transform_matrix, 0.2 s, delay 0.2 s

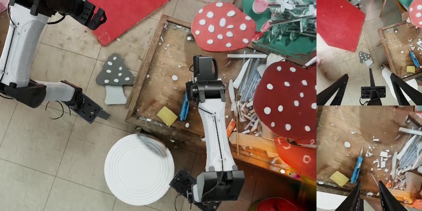R 319 -78 150, 26 4 -96, 66 -73 15, 40. L 275 349 309, 44 -2 -90, -1 -100 2, 94. Camera 72 -66 1010, 12 9 -99, 60 -80 0
right matrix: 0.702 0.663 0.259 0.319 0.678 -0.734 0.042 -0.078 0.218 0.146 -0.965 0.150; gripper: 0.040
left matrix: 0.897 -0.012 0.441 0.275 -0.002 -1.000 -0.024 0.349 0.441 0.021 -0.897 0.309; gripper: 0.094

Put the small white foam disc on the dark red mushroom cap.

right matrix: 0.751 0.613 0.247 0.318 0.624 -0.781 0.040 -0.019 0.218 0.124 -0.968 0.121; gripper: 0.041
left matrix: 0.897 -0.013 0.441 0.275 -0.002 -1.000 -0.024 0.349 0.441 0.021 -0.897 0.309; gripper: 0.095
